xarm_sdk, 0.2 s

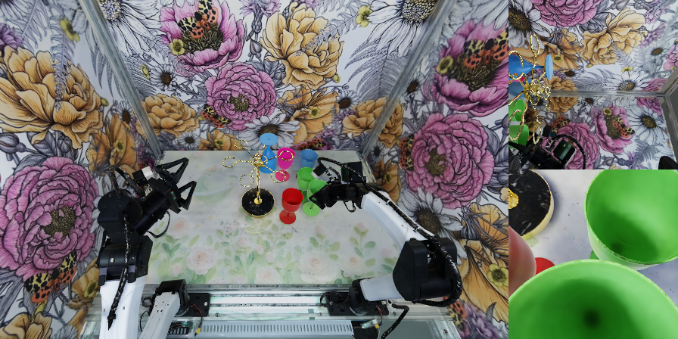R 359 -209 160, 50 41 -76, 65 -76 2, 79. L 235 224 434, 85 -52 -1, 0 -1 100, 93. Camera -128 50 878, 65 0 -76, 0 -100 0
right.set_servo_cartesian([359.4, -209.1, 160.0, 178.8, -40.3, 41.3])
right.set_gripper_position(723)
left.set_servo_cartesian([234.6, 223.9, 434.2, 90.4, -0.7, 58.5])
left.set_gripper_position(842)

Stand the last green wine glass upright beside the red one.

right.set_servo_cartesian([353.1, -208.8, 154.5, 180.4, -39.0, 40.3])
right.set_gripper_position(354)
left.set_gripper_position(850)
